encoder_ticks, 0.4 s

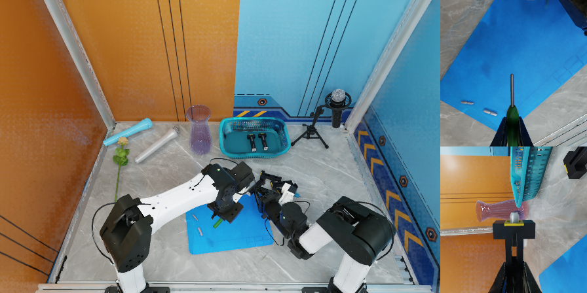R joints 39 102 18 78 9 91, 328 -78 104, 86 49 -12, -10 -6 -99, 16. L joints -51 102 84 -66 -1 -9, 229 32 114, 10 -8 -99, -66 -75 0, 11. Camera -132 55 900, 64 0 -77, 0 -100 1
2487,3213,2253,2932,2145,3080,16,1473,3205,3007,1300,2035,1943,11

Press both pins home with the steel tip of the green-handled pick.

2218,3234,2304,2899,1644,2992,0,1473,3205,3007,1300,2035,1943,0
